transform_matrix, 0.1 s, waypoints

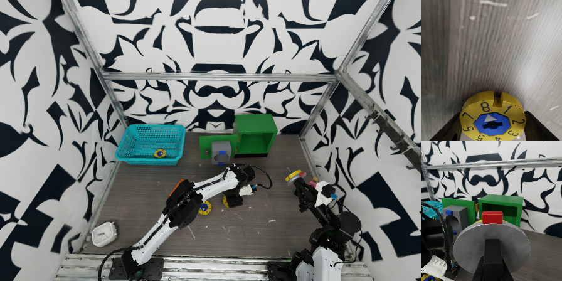R 260 -313 255, 90 43 4, 43 -90 0, 14. L 287 -75 19, 0 0 -100, -96 -27 0, 67. Camera -60 27 873, 65 0 -76, 2 -100 1
right matrix: -0.038 0.428 0.903 0.260 -0.019 -0.904 0.427 -0.313 0.999 -0.001 0.042 0.255; gripper: 0.014
left matrix: 0.265 -0.964 -0.001 0.287 -0.964 -0.265 0.004 -0.075 -0.004 0.000 -1.000 0.019; gripper: 0.067

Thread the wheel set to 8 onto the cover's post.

right matrix: -0.042 0.426 0.904 0.260 -0.016 -0.905 0.426 -0.313 0.999 0.004 0.045 0.255; gripper: 0.000
left matrix: 0.245 -0.969 0.032 0.281 -0.959 -0.247 -0.137 -0.062 0.141 0.003 -0.990 0.072; gripper: 0.060
